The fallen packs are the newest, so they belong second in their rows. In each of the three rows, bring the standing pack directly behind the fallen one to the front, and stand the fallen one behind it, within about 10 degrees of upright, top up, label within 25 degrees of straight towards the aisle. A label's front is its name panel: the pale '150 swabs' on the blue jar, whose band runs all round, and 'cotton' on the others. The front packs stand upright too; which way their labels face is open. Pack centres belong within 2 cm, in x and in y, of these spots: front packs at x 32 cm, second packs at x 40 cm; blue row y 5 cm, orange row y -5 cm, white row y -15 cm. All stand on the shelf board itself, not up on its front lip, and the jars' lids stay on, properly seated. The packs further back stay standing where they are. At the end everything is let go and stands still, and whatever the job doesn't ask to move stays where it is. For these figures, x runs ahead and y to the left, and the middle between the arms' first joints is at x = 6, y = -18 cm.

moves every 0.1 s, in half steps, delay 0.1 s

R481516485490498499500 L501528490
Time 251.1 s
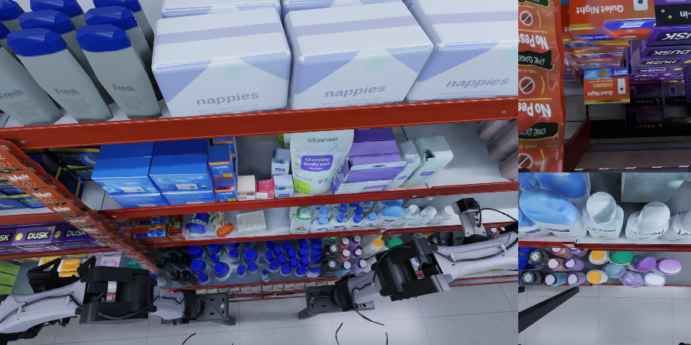C559 R624689308494588547600504506092 L370687296492555583400494494092

R462532470480498499500 L502556478
R447542457474496497500 L503576472
R436532461475496492500 L496556474498520532500
R429526469478494488500 L494530484495542567500
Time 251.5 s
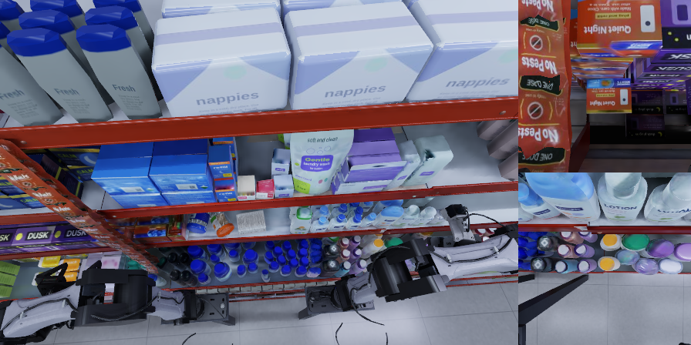C559 R617696303490592538600508505092 L371696294493555583400496494092

R433522479482492491500 L494508492494550581500
R432524491487492493500 L497502495494558589500
R431526497489492493500 L499502496492562595500
R432526499491494494500 L499502496493560591500
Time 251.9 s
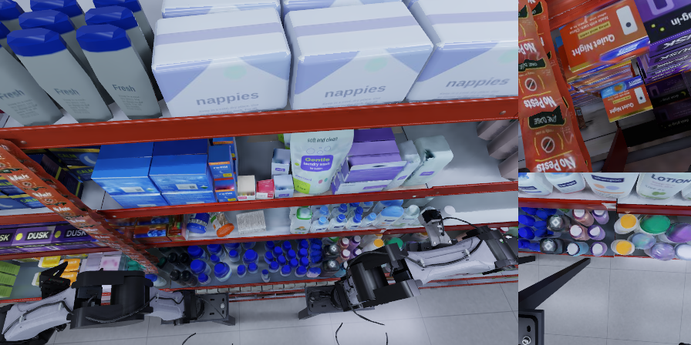C559 R605702301490595530599507510092 L371697293493554584412458520092

R431522505496494493500 L499502496492562595500
R429524511500494492500 L499502496494564597500
R431526513501494494500 L499500496495560594500
R430524517504494493500 L499500496494562597500
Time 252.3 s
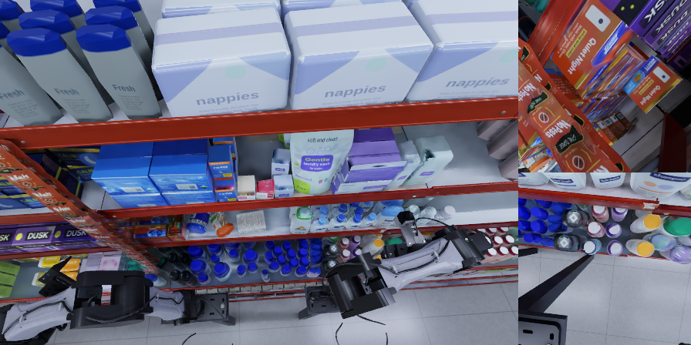C559 R592706302490596528599505516092 L373698293494554584447427543092

R431524519508494494500 L499500496493564599500
R434524522510494494500 L499500496494562596500
R431522526514492495495 L499500496493564599500
R429520534519490497495 L497500495494566604500
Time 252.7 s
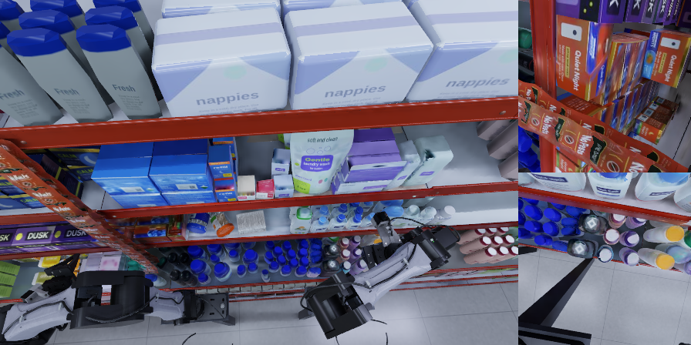C559 R580711304491595529597502523090 L373699292495553585497415553092

R434516533521492499500 L497500495494562596500
R431512536524490502500 L497500497493566601500
R426512539528488505500 L497500497493570610500
R437508535524490504500 L497500497495560594500
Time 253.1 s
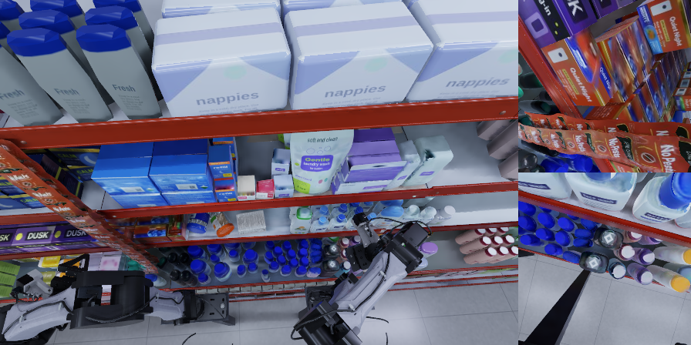C559 R569716307489593534594499533088 L373700292496553584551428548092

R435504535527488507500 L500490485483532568500
R431502536530486510500 L503482474475502543500
R419502535531482514500 L508472469467480533500
R414496536533480517500 L509460465463466530500
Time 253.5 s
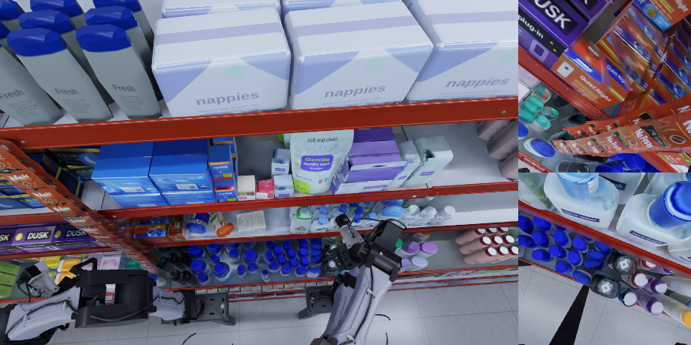C559 R559718309485590541590496542088 L374701290493559581571446545092

R417488534532482519500 L506462469463458524494
R421484535532482521500 L504472470466454520494
R422476532531484523500 L502478476468454519494
R424470532531486523500 L505480481470454519500
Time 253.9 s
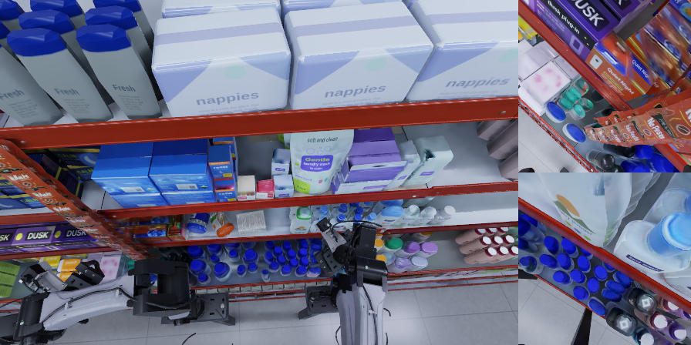C559 R546720311471583547582496557088 L377696286472570565566465566086

R424462530531488524500 L503478482473452526500
R429458529531492524500 L502478478474448528500
R430452530530498526500 L503478474477444531500
R429446527532500529500 L500476469480442536500
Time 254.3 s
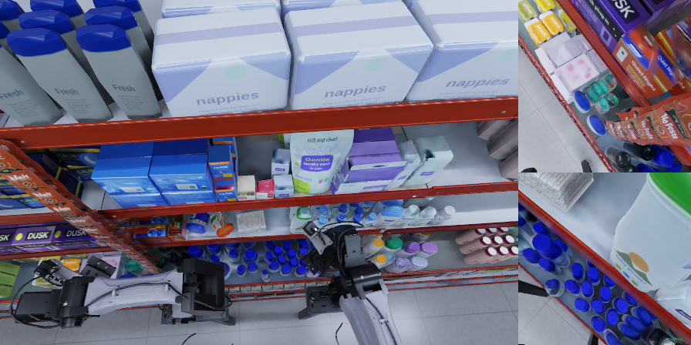C559 R533718310456575549573498568088 L382696285455576547554481582084

R429438527531504533500 L500478461486440540500
R431430528530508537500 L499478454491440543500
R433436528525512533500 L504482460495448542500
R433446526520514528500 L510486470500458541500
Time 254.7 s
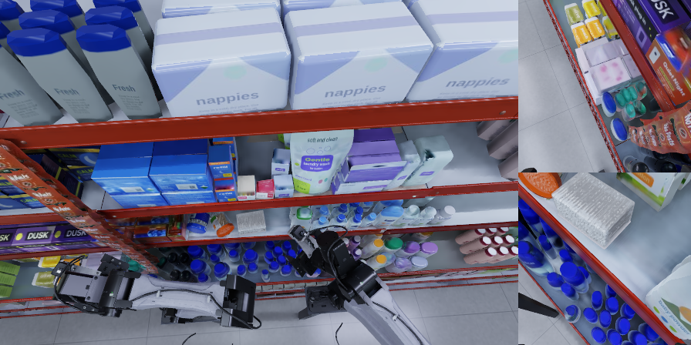C559 R520713309443565550566500575088 L388698282435572527534496594084

R433466526509518515500 L500480477502470533500
R435484529501520504500 L487472480504476526500
R431488534500524498500 L475464483503482521500
R424472540504526499500 L476468490504488517500
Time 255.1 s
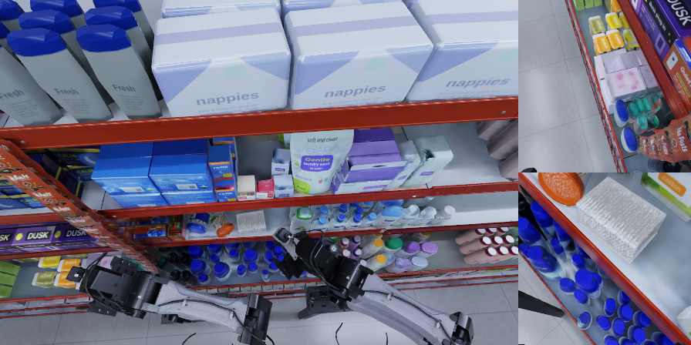C559 R512718307447571547565500576088 L390699280428566520526498597084

R409450547511526505500 L477470494502492517500
R401446549515528506500 L478470496502494517500
R397452548517528506500 L478470496502494517500
R395460545517528504500 L478470498502496517500
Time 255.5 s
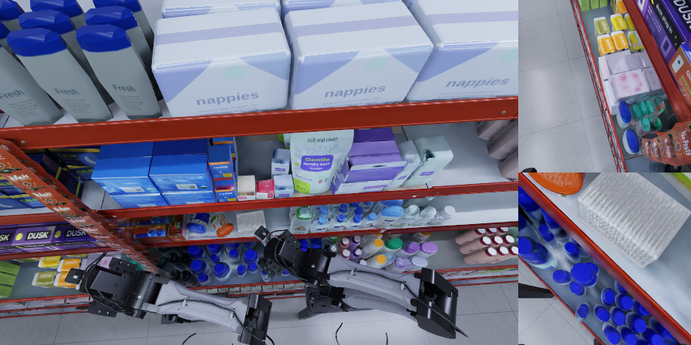C559 R499722310462580547570491571088 L390699279427566518523498597084

R421458542516524510500 L480470499502496517500
R423464542518524509500 L480470499502496517500
R419468541519524507500 L480470499502496517500
R421472535517520504500 L480470499502496517500
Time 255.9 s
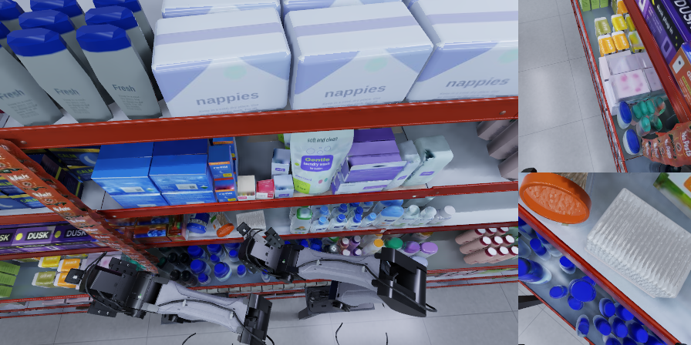C559 R488722313471580553575485565088 L390699279427566518523498597084

R418476539520522503500 L480470499502496517500
R425474543520524501500 L482474499502496515500
R429478542519524499500 L486478498503498513500
R444478535516520500500 L492486500502498509500
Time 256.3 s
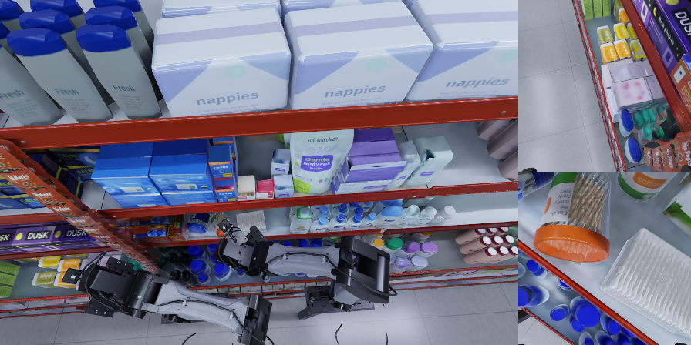C559 R476723317476578558578480559088 L388697279424563518522499598084

R461476529515516500500 L496490499
R469476525515514500500 L498492500
R472478522513512499500 L498494500
R475480518511510499500 L498494500
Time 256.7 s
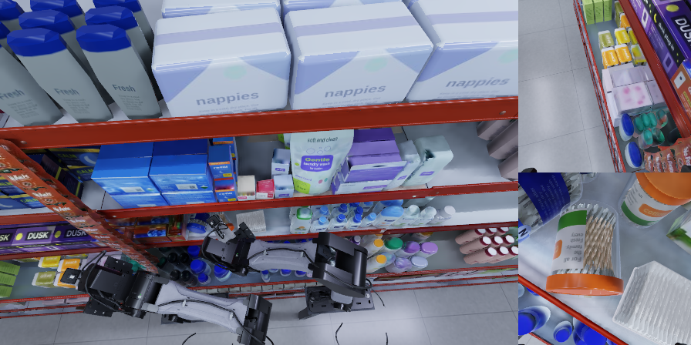C559 R468723321481576562582478553088 L387696279423562517521499598084

R480480515511508499500 L498494500
R482482514511508499500 L498494500
R482482514511508499500 L498494500
R482482514511508499500 L498494500
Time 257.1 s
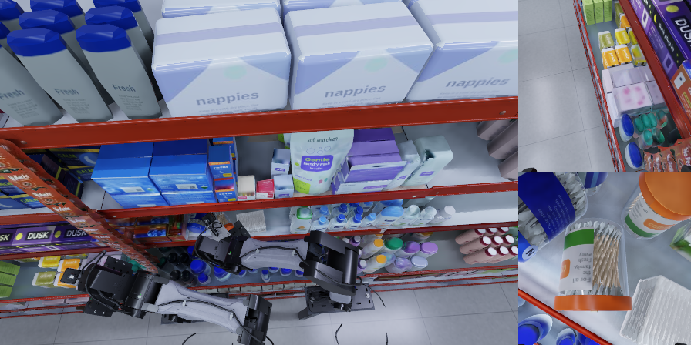C559 R465723322481576563582477552088 L387696279423561517521499598084

R484482513511506499500 L500494500
R489482510511506499500
R494482507509506498500
R494482507508504500500
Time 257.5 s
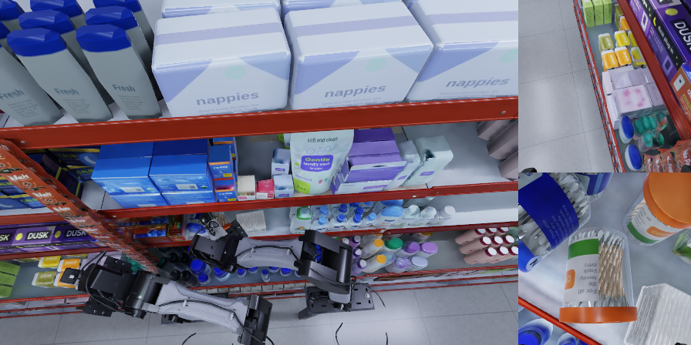C559 R463723323483575564583476551088 L387696279422561517521499598084

R496482507508504500500
R496482507508504500500
R498482508508504500500
R498482508508504500500
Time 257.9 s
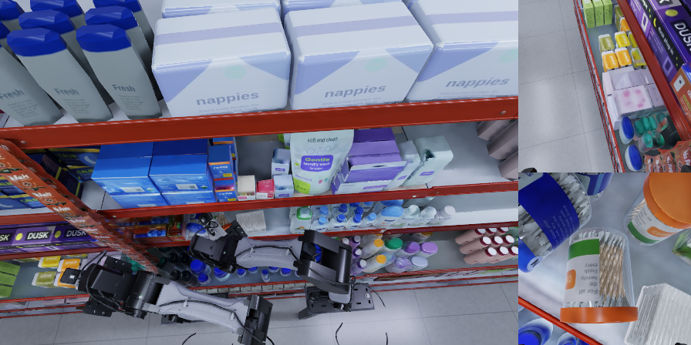C559 R463723323483575564583476551088 L387695279422560517521499598084

R496482507508504500500
R498482508508504500500
R498482508508504500500
R498482508508504500500
R498482508508504500500
R499482506509504498500
R497484505508504500500
R497488503506504500500
R499494504
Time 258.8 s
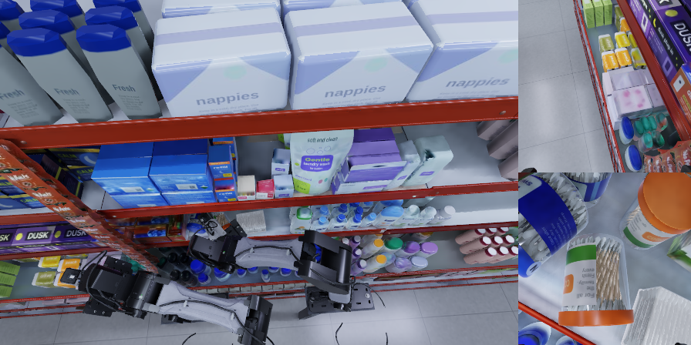C559 R463721324483574565583475549088 L387695279422560517521499598084

R499496504
R498496501
R498496501
R498496501
R498496501
R498496501
R498496501
R498496501
R498496501
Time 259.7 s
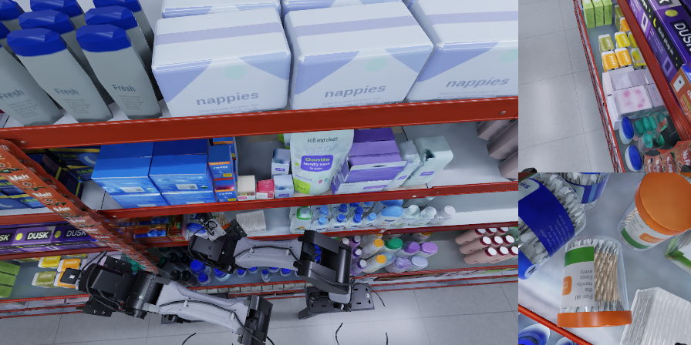C559 R463721324484573566584474548088 L387695279422560517521499598084

hold
hold
hold
hold
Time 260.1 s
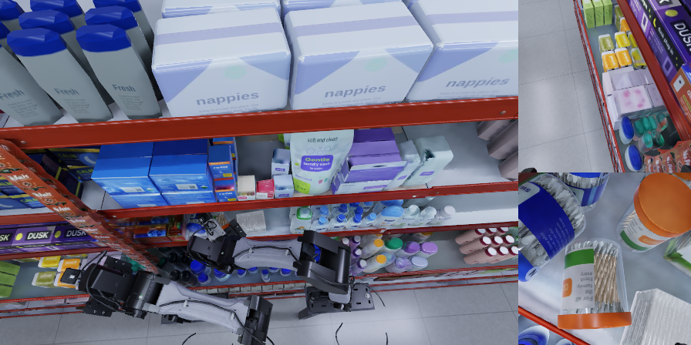C559 R463721324484573567584474548088 L387695279422560517521499598084

R492516506496498501500
R485534511493494502500
R485550517489494501500
R482556520489492503500
R485556525489494503500
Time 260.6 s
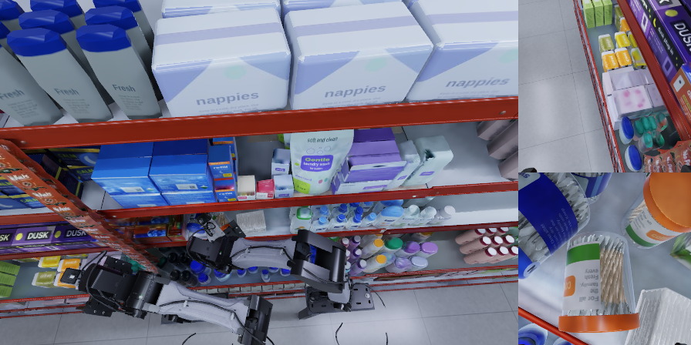C559 R462726325486574565583473549088 L387695279422560517521499598084

R487556528489494503500
R488552524491492504500
R488546524493492504500
R492542523493494504500
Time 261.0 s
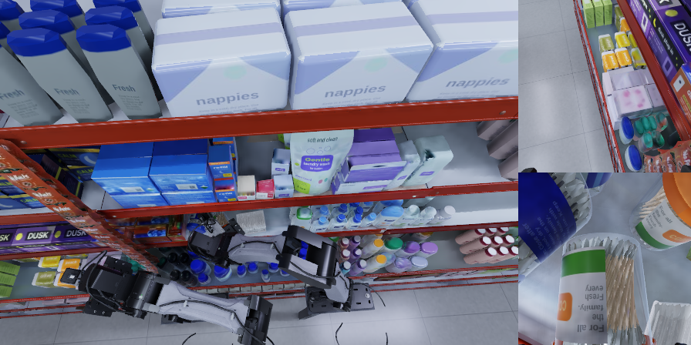C559 R461732329486576563583474550088 L387695279422560517521499598084

R497544520493496502500
R500536515494496500500
R500526508495494503500
R499516506495494503500
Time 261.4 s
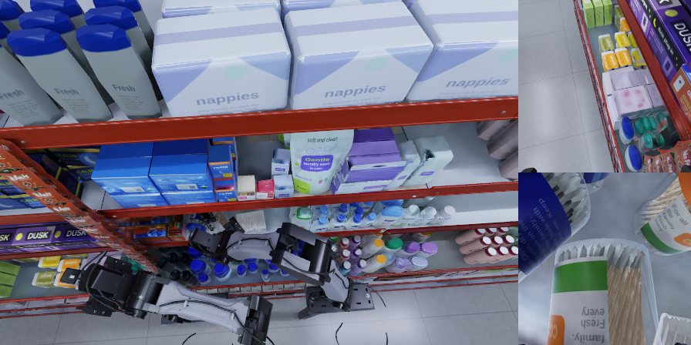C559 R461736331487577563583473549088 L387695279422560517521499598084

R499514504495494503500
R501516502495494503495
R501516502495496503495
R501516502493496502491
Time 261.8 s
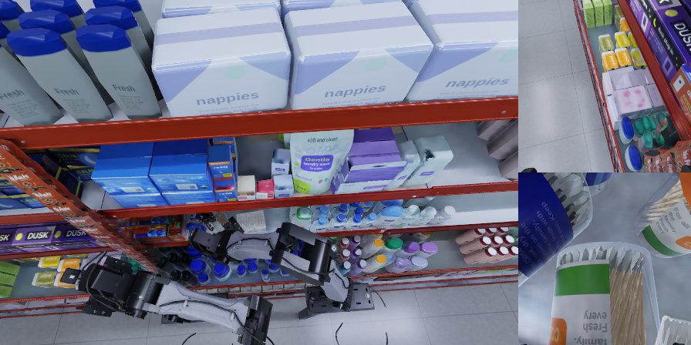C559 R460736331487576563583473550083 L387695279422560517521499598084

R501516502493496502491
R501516502493496502491
R501516502493496502491
R500516500493494502491
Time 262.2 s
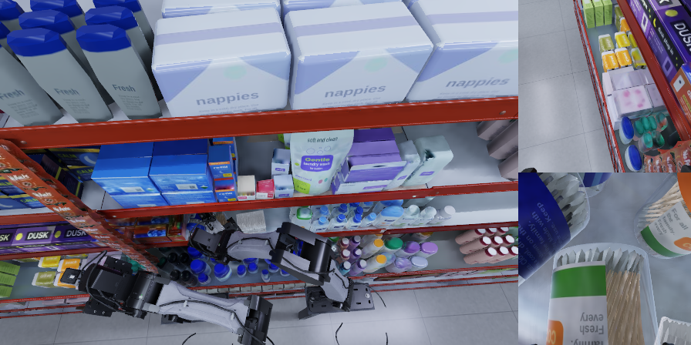C559 R461736332487576563583473549072 L387695279422560517521499598084

R499516498493494502491
R499516498493494502491
R499516498493494502495
R499516498493494504495
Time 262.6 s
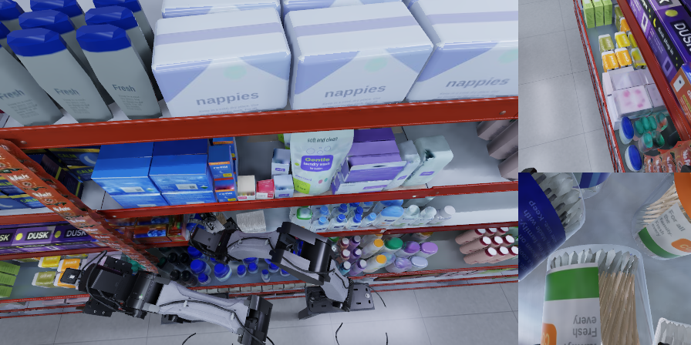C559 R461736332487576564583473549068 L387695279422560517521499598084

R499516498493494504495
R499516498493494504506
R499516498493494504500
R499516496493496504500
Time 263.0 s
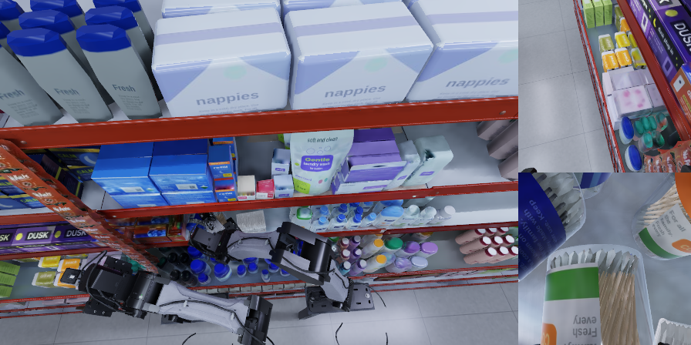C559 R461736332487576564582473550068 L387695279422560517521499598084

R499516498493496502500
R500516498493496502500
R500514498493496502500 L522514502501494490500
R500516498493496502500 L542528505499486481500
R500516498493496502500 L557532511497486479500
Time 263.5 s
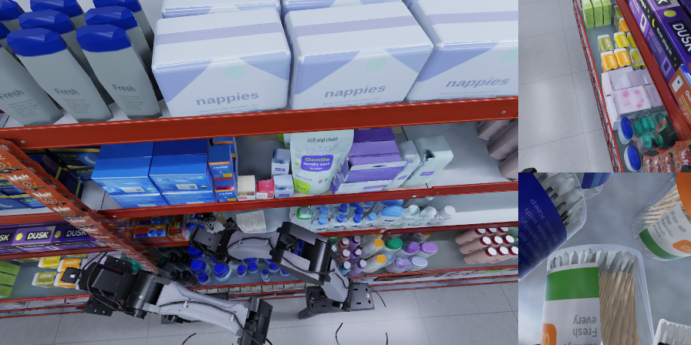C559 R461736332487576564582472550068 L388696281422560518522498598084

R500516498493498504500 L563530504495486478500
R508500492492498500500 L559518488493484486500
R516482486490498498500 L554506481492484492500
R520464480493498496500 L547494477494486499500
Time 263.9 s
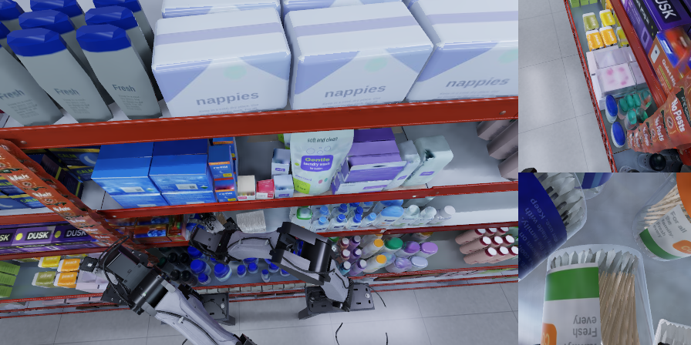C559 R461736332487576564582472550068 L398700287429567521526497597084

R522446477493498494500 L540486473493486504500
R537432468498498491500 L534482474496490509500
R550420465505498489500 L530482479498496510500
R565420463510498486500 L528494489500502508500
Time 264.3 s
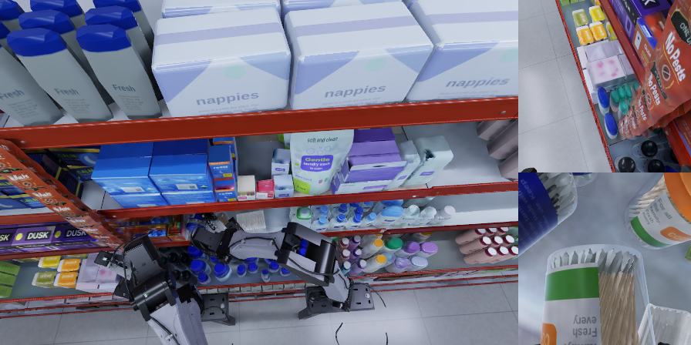C559 R465732329490579561580470552068 L405700290429565526532498595084

R582428461515498481500 L527502501500510506500
R586448472516500477500 L520508501497510503500
R594456481519502474500 L523524506494512500500
R599456484522502472500 L529542509490518499500
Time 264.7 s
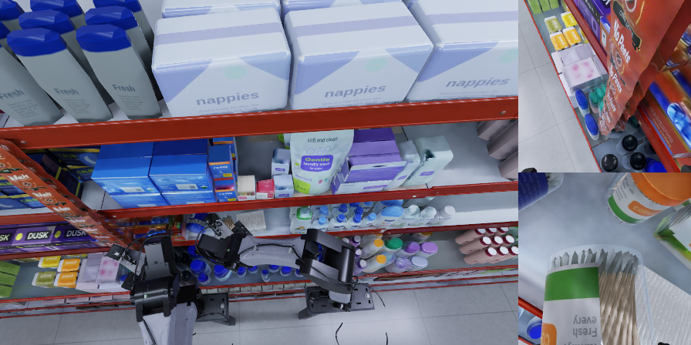C559 R472726324492577563576464554068 L410699295432563537543494590084

R592456487521502476500 L530546512486522498500
R596452488521502476500 L529546507487522501500
R600454490521502474500 L531544508489522501500
R595458491521502476500 L531542508489522501500
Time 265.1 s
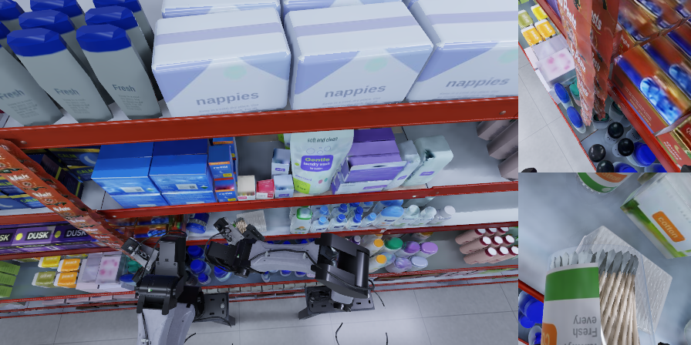C559 R485723320501574567571452552068 L418707301442566548559494580084

R598460488519500474500 L529536507491522504500
R602462487519500474500 L527530509492524508500
R596464488519500476500 L524526510494524509500
R599466484516498477500 L524516512499524512500
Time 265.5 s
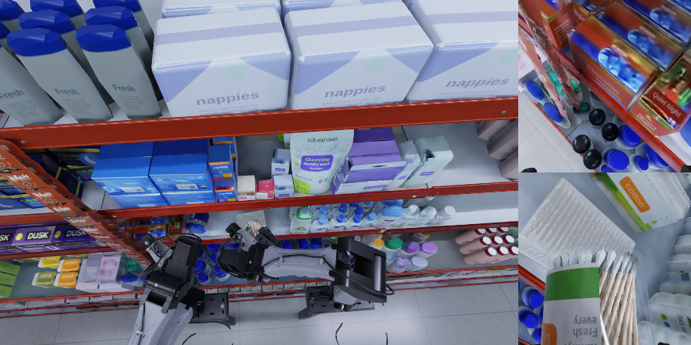C559 R498721318508570571564442551068 L426713305452568556573495568084

R602468481514498477500 L525506517503526513500
R598472482514498479500 L523500516505524514500
R597476477513496483500 L524496519507526514500
R598480472512494486500 L529494522511532515500
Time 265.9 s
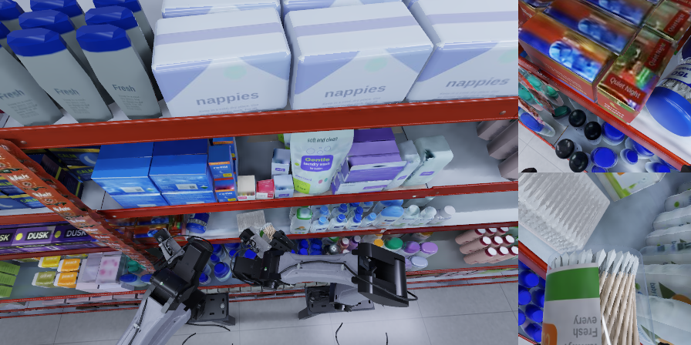C559 R509719314511569572558437551068 L432714309461565565584495554084

R577480481506464454500 L542494523512538518500
R553478493501438422500 L546494522512542519500
R532480504499414392500 L551492519512542519500
R528484505494400377500 L549490517514542518500
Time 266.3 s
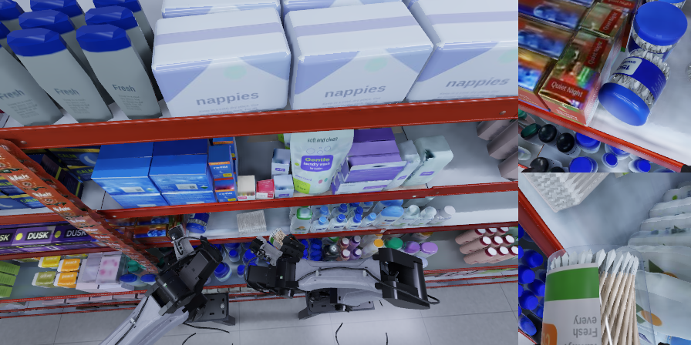C559 R516719310510568572537430561068 L441715312476560576594493535084

R526484505495392369500 L556490514516542517500
R525484506493390366500 L559490513517542515500
R525484506494388364500 L561496518512538511495
R523484506492388364500 L562500522507534506495
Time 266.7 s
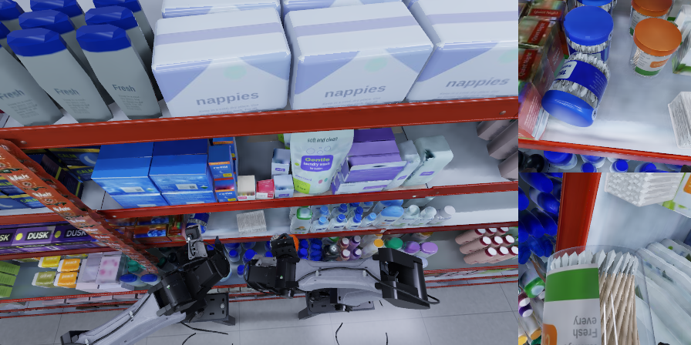C559 R517719310511568573455438564068 L454714315498553585600493507082

R524484504492388364500 L558508531501530504500
R524484504492386364500 L556516539497528503500
R524484504498416396500 L548522545494526507500
R524484504501446430500 L550526548496530507500
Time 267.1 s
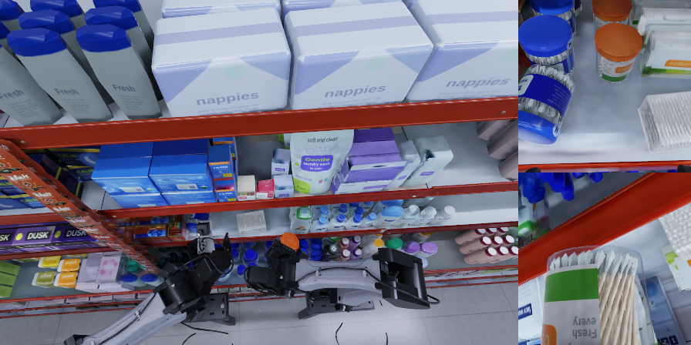C559 R518719311511567573406482530068 L461716320506553585600492498080

R524484504506472460500 L549524550499532506500
R524484504507484473500 L547522551500534506500
R524484504507490481500 L540516554505534505500
R524484504508492484500 L536512555507534504500
